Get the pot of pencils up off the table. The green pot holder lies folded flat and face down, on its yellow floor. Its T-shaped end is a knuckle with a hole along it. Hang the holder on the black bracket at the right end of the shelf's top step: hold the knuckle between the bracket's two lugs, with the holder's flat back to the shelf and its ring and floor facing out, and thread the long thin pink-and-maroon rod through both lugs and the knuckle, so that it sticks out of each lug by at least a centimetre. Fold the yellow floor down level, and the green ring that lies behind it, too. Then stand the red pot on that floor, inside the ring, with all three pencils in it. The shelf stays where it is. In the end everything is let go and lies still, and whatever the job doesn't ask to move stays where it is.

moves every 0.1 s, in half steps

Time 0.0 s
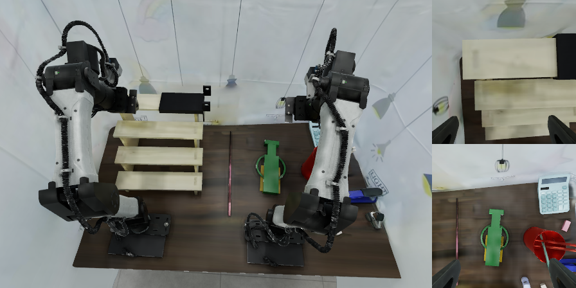C559 R565638362501589545600501496094 L428635370503589546600500495094

R502494518511510507500 L519502494502490500500
R506486538524520514500 L539502490504480500500
R509484549532530521500 L578506476508482499500
R509480553537534526500 L601498466514482501500
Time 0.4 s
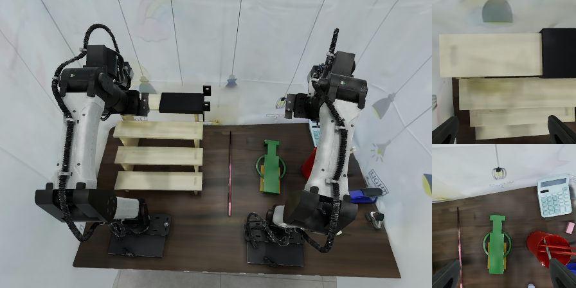C559 R566639366501587550599506487094 L438638368503589545600500495094

R507470552543536530500 L613496460518484500500
R505462552547534531500 L613494464518482498500
R505456550550534533494 L610500473518480496500
R507452550550532533494 L612504479518480494500
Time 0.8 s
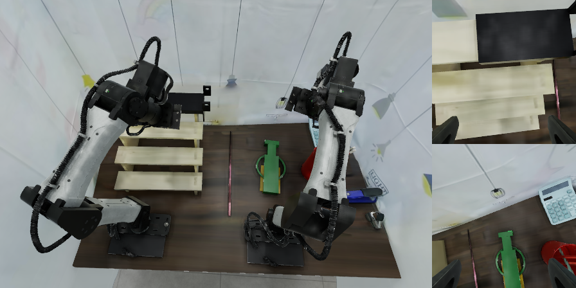C559 R568639372500578562593522472091 L462638360505587550599500489094

R507450548550532535495 L615512482518480494500
R507448546550530535500 L617520488516482496500
R506444542550528537500 L620532494516482496500
R506440540552526537500 L620536498516484496500
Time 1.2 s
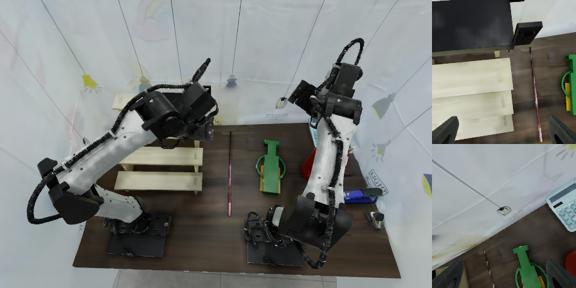C559 R569638378500567574583542462088 L485643354507584553599499487094

R506438536552524537495 L619540502518486494500
R503436534554520539495 L619544504518488494500
R505430530554518539495 L619548508519488494500
R505426526554516539500 L619552508520490496500
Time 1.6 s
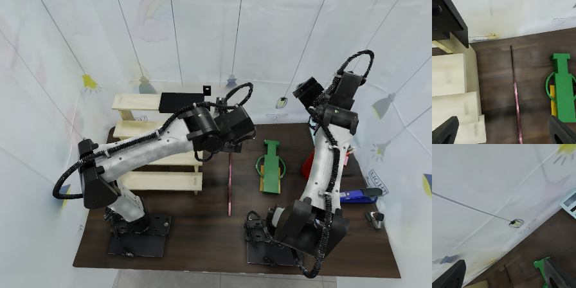C559 R571635382500553585568563461082 L505654352507582556599501487094

R502424520554514539500 L618552512520492496500
R499422514556510539500 L620548514519492494500
R497422508556508541495 L622540516519494492500
R494420505556506541495 L624540514521494492500
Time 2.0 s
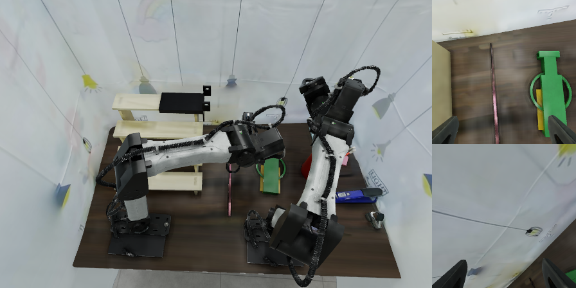C559 R572632384499536593549581469078 L524666351506580560599503487094

R492416499556502541495 L628542513521496492500
R491414493556500539500 L630544513521496492500
R490430485550498535500 L626554513519496490495
R490444481543498532500 L616564514519496490495
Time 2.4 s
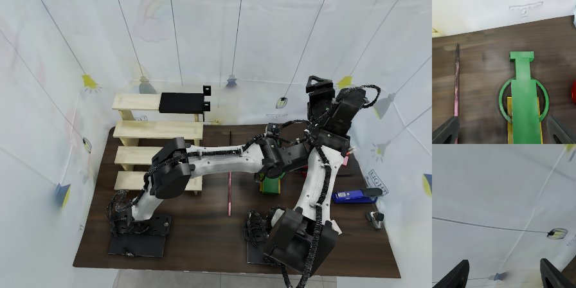C559 R573629384498518598530594483075 L545678351508576564599501485091

R488452483534496521500 L586588511518498496488
R489450489527496509500 L563606510514498503490
R489448491522496500500 L535572511512496503495
R491454491518496496500 L521532512510496501500
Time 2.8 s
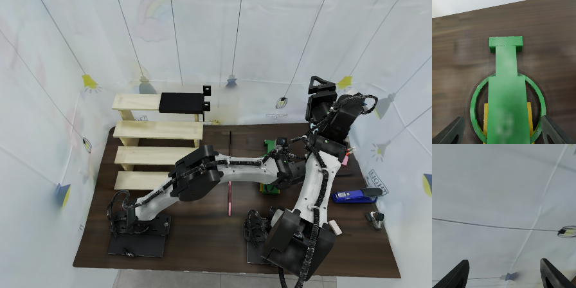C559 R573627383498511599522597489075 L553696351507575566599505484080

R491460491516496496500 L513490513512496495500
R491464491514496497500 L511474513511496493500
R493470493512496495500 L507478511510496495500
R495482494508498497500 L503480510510496497500
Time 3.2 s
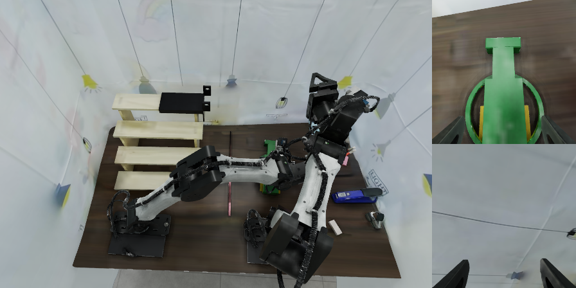C559 R572622382496506600523597495075 L554695351508574567599503485080

R498494498 L503482508508496499500
L502486504506498499500
R500504500 L500494500
R500504500 L494504499
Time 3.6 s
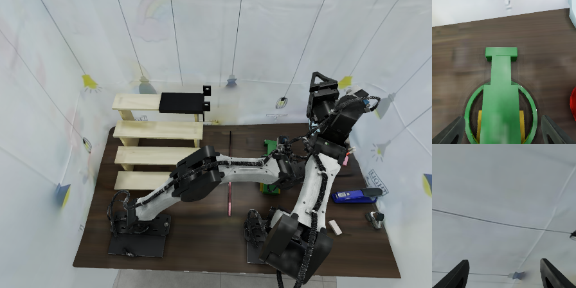C559 R571622382496504600524597497075 L555692352509571570599501486080

L494508499
L494508499
L494508499
L496508498
L496508498
L496506498
L496506498
L496506498
L498524504498500500500
L503542512500498496500
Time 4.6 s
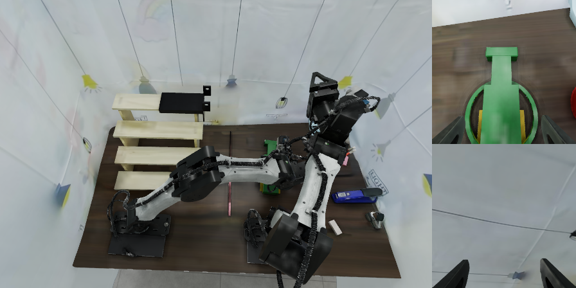C559 R571622382496504600524597497075 L555693352508571570599502486080

L501556512
L503566508
L503562506500500498500
L503554506
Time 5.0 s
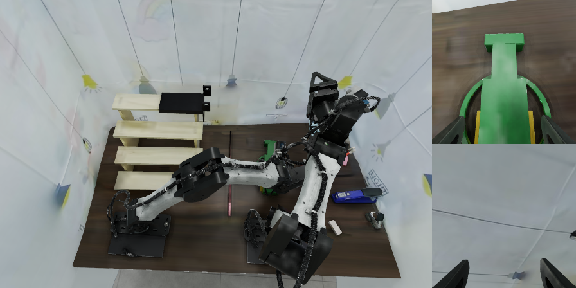C559 R571622382496504600524597497075 L554701352507572570599504486080

L505536508
L505522508
L507512507500500496490
L505510508500500496490
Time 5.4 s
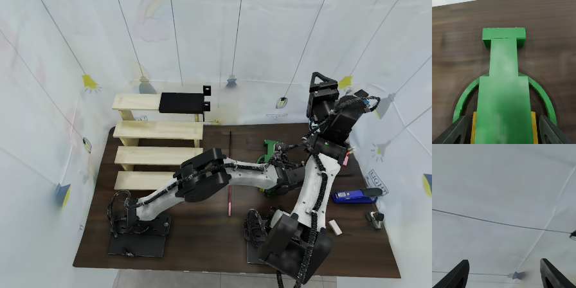C559 R571622382496504600524597497075 L554704352507571570599503486073

L505510506500500496494
L505510506
L501510506
L499510506
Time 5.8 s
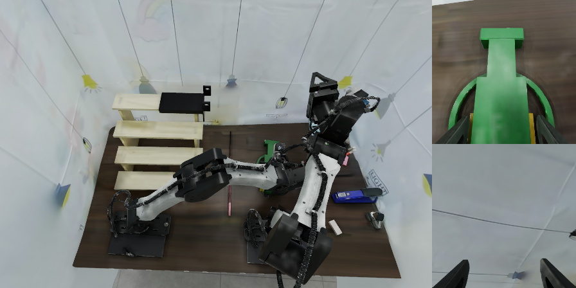C559 R571622382496505600523597496075 L555704352509571570599501486070

L498506504498500500460
L500504502498500502460
L500502500498500502460
L500502498498500500460
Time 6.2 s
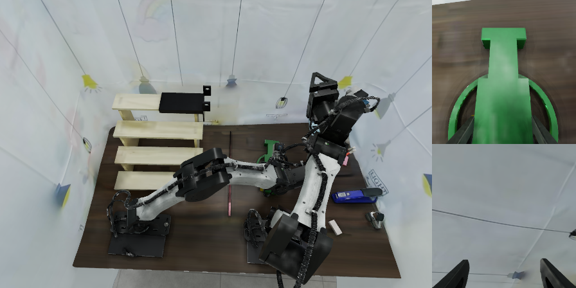C559 R571622382496505600523597496075 L555705353508571570599501487056

L500502498498500502460
L512472499498504496490
L524442498497506490490
L511404493494512477490
L497370490492516463490
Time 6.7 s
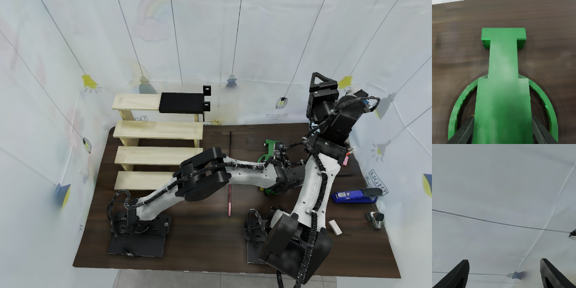C559 R571622382496505600523597496075 L554704353510573568599501484056

L466352483491520451490
L458336484494522440490
L463334490497522430490
L469340491497524426490
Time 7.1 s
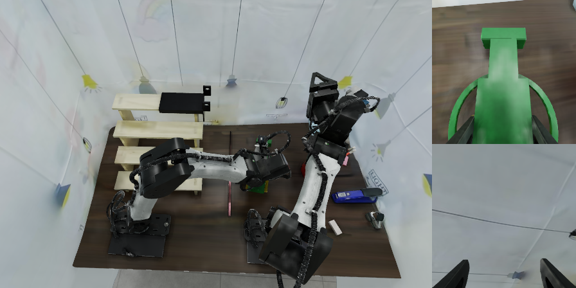C559 R571622382496505600523597496075 L540691349527576559596484477056

R496494500502498500500 L473348489497524426490
R494486501506494499500 L472352485497526426490
R476480502512486501500 L474348483496526424490
R456476504518476502500 L474346481498528422490
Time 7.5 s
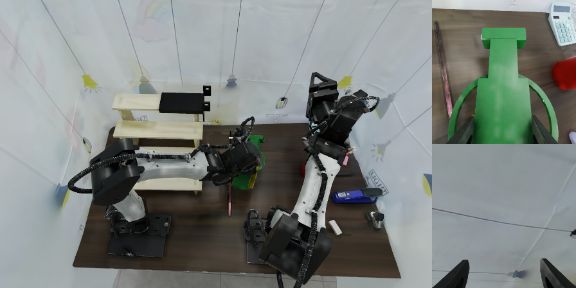C559 R571622382494504600523597498075 L527680348548572551588461472056

R432476505522464504500 L474346479498528422490
R416474504526456503500 L474346477498530420490
R403474500526448503500 L475346474500532420490
R399478496526446503500 L475346472502532419490
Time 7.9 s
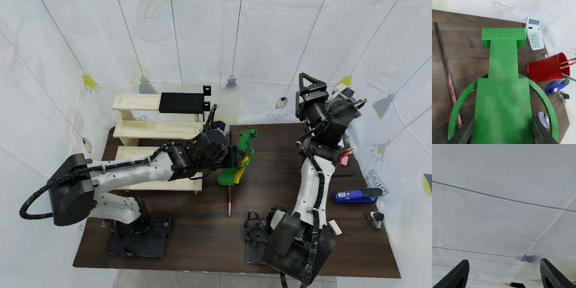C559 R559622382476495597518598510075 L517670347568560542573438471056

R400484488524444504500 L475344470502534417490
R400492482522444504500 L472342467504536417490
R401496472520444502500 L468340465503536415490
R400498466520442500500 L466340461508538417490
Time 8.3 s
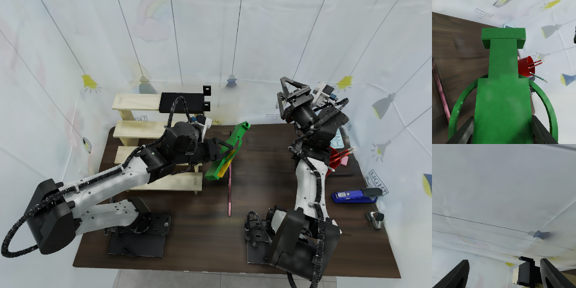C559 R545623379452486586511597522075 L507659347584542534551418473056

R403502456518442498500 L464336457510540417490
R404508449516442498500 L459332454514540416490
R407516439514442497500 L452354461517532426490
R409520433514444495500 L446378467518526438490
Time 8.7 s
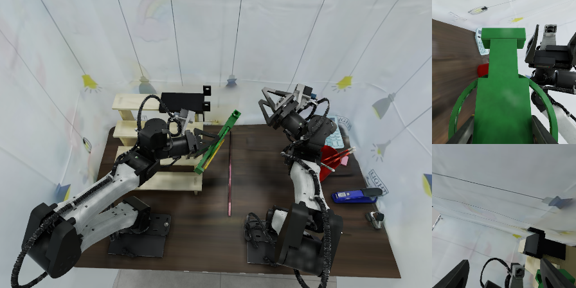C559 R530625371430481569504596529075 L498649348594516528523405478056

R416526426511444491500 L464398463521522454490
R420528422511446489500 L486410459525522467490
R428538427505448489500 L501416454530522477490
R433546430501452492500 L502422458530518481490
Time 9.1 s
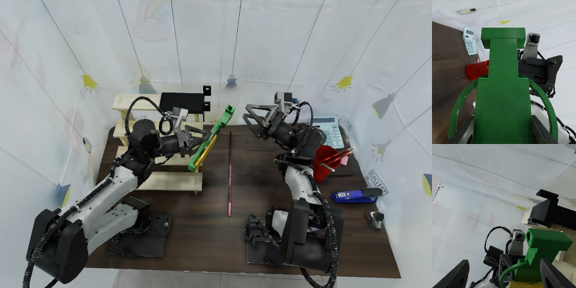C559 R518631360413482547499594533075 L495646348597507525513403479056

R455536454499468494500 L500430462528514483490
R475518474500482496500 L501432466528512483490
R491504491502492498500 L499440472527508485490
R496502498 L500456482521506490490
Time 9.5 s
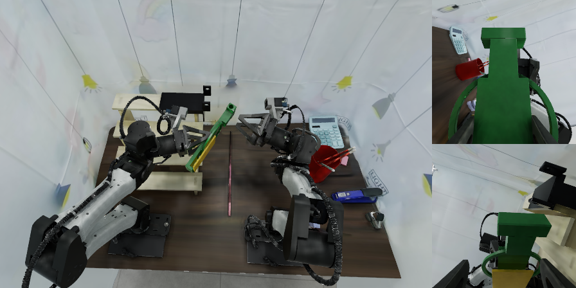C559 R514634355409484538498594534075 L495639345598500521506404471056

L499474492514502495490
R498504504 L500488498506500497490
R499504506 L500494502
R498502504 L500496502
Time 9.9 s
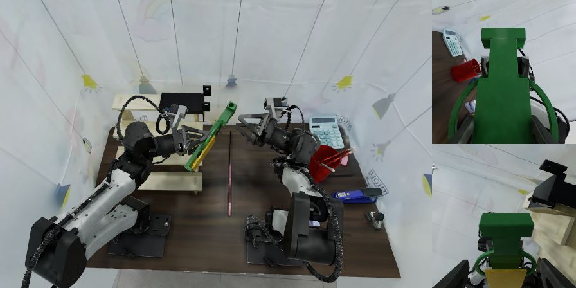C559 R514634355408484537497594533075 L495637344598497520504406467056

hold
hold
L500500504
L500500504
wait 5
R485498514500506502500
R470498525500510502500
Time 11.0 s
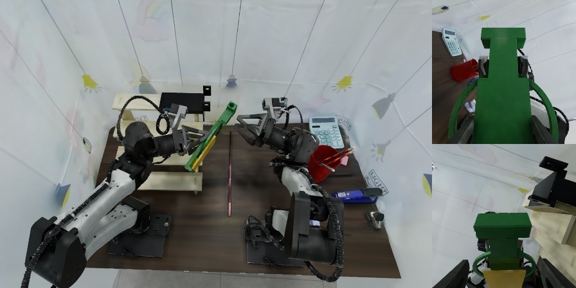C559 R512635355408485535496595531075 L495637344598497519504406467056

R460494526502512502500
R462486526504514502500
R474486525506514501500
R482486524506512501500
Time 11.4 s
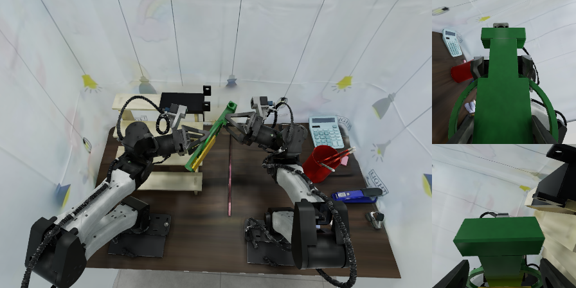C559 R504634356407484535496595531075 L495637344598497520504406467056

R496488521506512501500
R502488518506510501500
R506492516504510500488
R505492514504508500488
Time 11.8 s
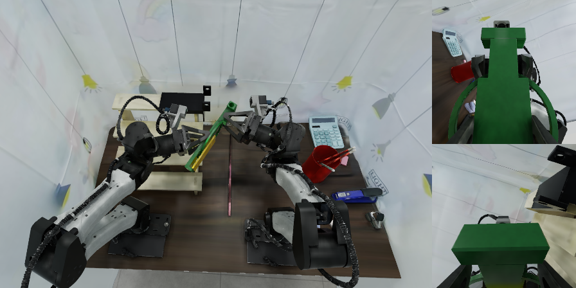C559 R503634357408484536496595532067 L495637344598497520504406467056

R505492512504508500494
R505490510504508502500
R505492508504506502500
R502494504
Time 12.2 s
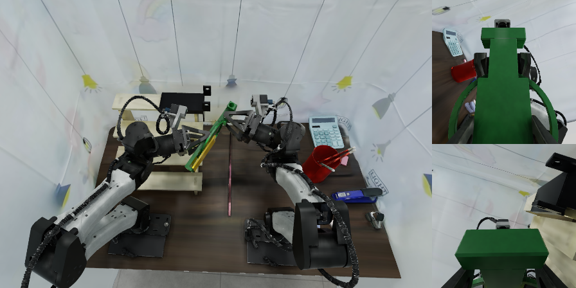C559 R504634358409484538497595532064 L495637344598497520504405468056

R502494502504502500492
R500496500504500500492
R500496498502500500495
hold
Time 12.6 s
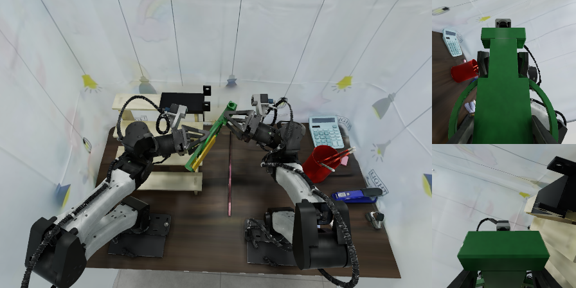C559 R504633359409483539497594533056 L495637344598497520504406467056

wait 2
R500500498500500500491
R500500498500500500491
R500500498500500500495
hold
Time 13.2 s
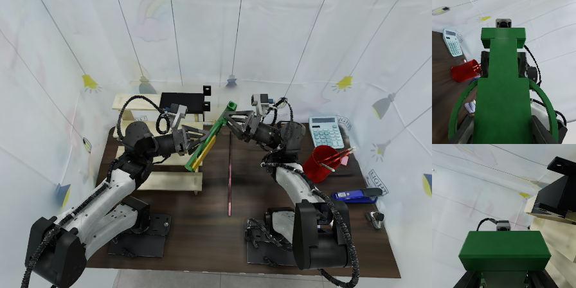C559 R504633359409483539497594534048 L495637344598497520504405468056

hold
hold
R500502500500500500460
R500502500500500500460
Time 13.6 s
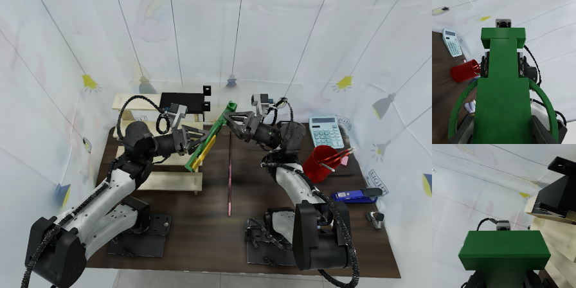C559 R504633359409483539497594534034 L495637344598497520504406467056

R500502500500500500468
R500502500500500500467
R500502500500500500467
hold
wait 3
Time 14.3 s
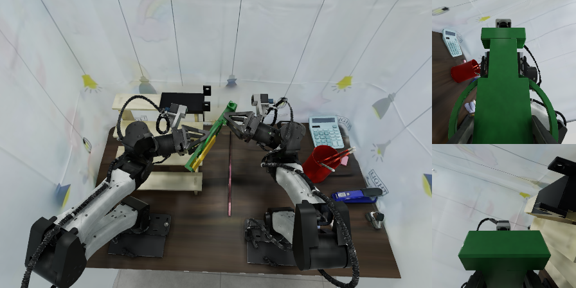C559 R504633359409483539497594534034 L495637344598497520504406467056

L500500500500500500514
L500500500500500500511
L500500500500500500510
L500506500
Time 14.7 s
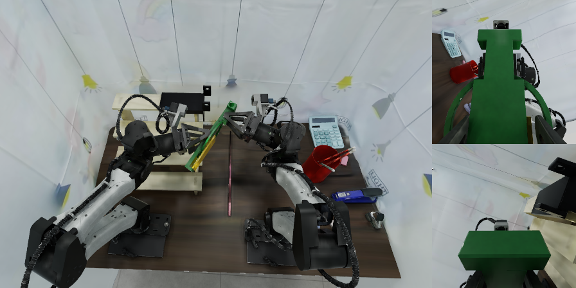C559 R504633359409483539497594535034 L495636344598497520504406466067

L500510500
L500510500
L486516501496506504500
L474524503493510507500
R500504500500500498490 L450530527491498515500
R498508500504500496490 L434532547488486523500
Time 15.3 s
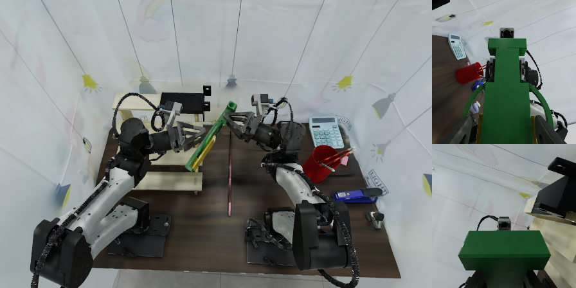C559 R504633358409483539498594535034 L490637348597500524508406467067

R504516516511502487490 L447526532493480533500
R509520529518506478490 L464522506498480540500
R517526549527510469490 L486532477499480548500
R522518558535510464490 L489542471499474552500
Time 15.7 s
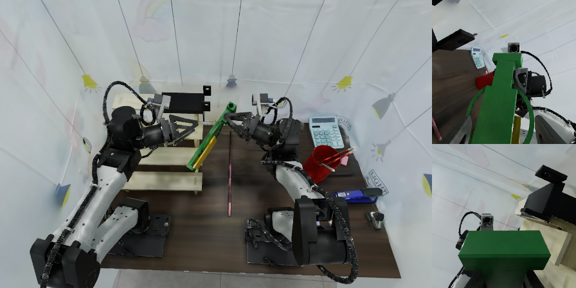C559 R505638363410489542507591540034 L485635351592514536527410464067

R522512562544508461490 L491552471497470555495
R520512558546502457490 L484560480498464557495
R513516549548496457490 L480556486500460556500
R510516543548492457490 L479548490503458554500
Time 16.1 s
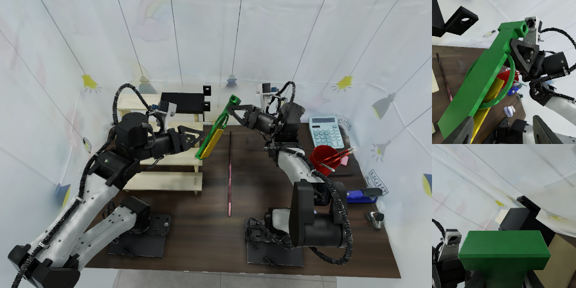C559 R508641373411498546527579555034 L487639345583533545550421465062

R506518536548486459490 L483544494505458552500
R501518532548482459490 L488542499507458550500
R499516526550478461490 L499550506509458547500
R494514521551474463490 L506556516507458546500
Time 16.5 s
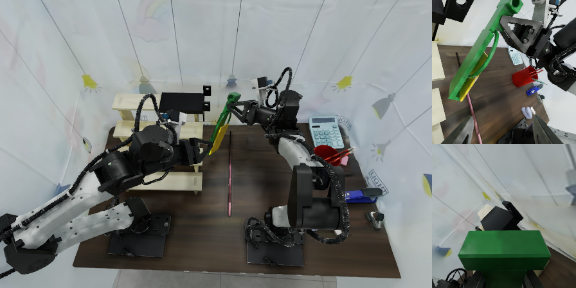C559 R509646380410508543539560570034 L492643339570546555569436465062

R489514513551470467490 L513572525505456548500
R487514509551468469490 L517574526507456548500
R480512502552464473490 L521566526511458545500
R476508498552460475490 L525560524512462543500
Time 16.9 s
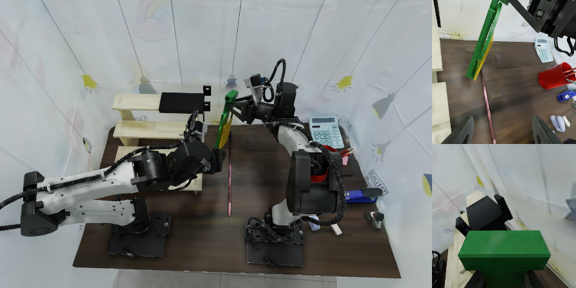C559 R509651385409516538541536584034 L501656340548560563587458474062

R473504495552458479490 L531560529514464539500
R469502489551456483490 L536562535516468537500
R465498489547456487490 L535580549514470537493
R465492491541458492490 L536592561513472533493
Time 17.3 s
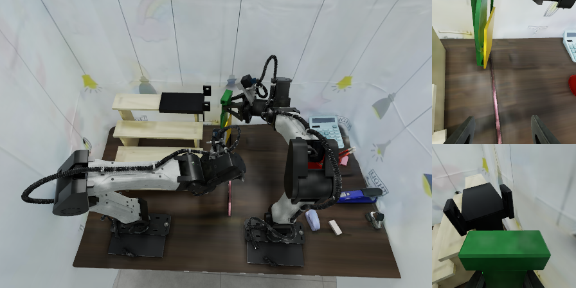C559 R506654388407522529532512594034 L510670344527565571596480482058

R473484489530464499490 L532598573513474529491
R482480482519472504490 L524600582515476525495
R488478477511478509490 L515602587513476525493
R488474479507480511490 L511606585509478527495
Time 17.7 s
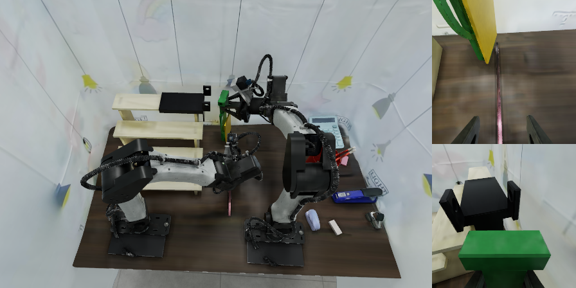C559 R504656388406524525527503596034 L515689354509566575600496492048

R488472481505480512490 L506568560508484519500
R488472481505482512490 L496530537507490511500
R490474483503484512490 L488498517507494505500
R492480483501486510490 L487492513507494505500
